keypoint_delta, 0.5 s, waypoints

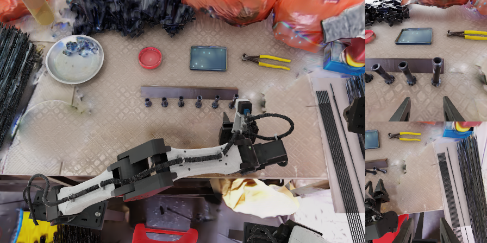R 373 551 217, 6 89 46, 99 1 -15, 33. L 159 789 305, -8 43 90, 100 7 5, 42. Camera 853, 1 94 34, 100 -1 0

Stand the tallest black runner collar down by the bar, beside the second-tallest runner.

R500500500495500501504500499 L452386496515552462514560466
